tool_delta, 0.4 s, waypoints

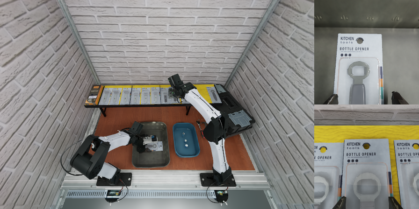R 131 661 629, 0 77 64, 100 -2 3, 51. L -45 856 321, 59 81 2, 5 -1 -100, 59. Camera 886, 1 78 63, 100 -1 0

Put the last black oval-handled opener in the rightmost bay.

R497505498501503501496 L494497505501499499499
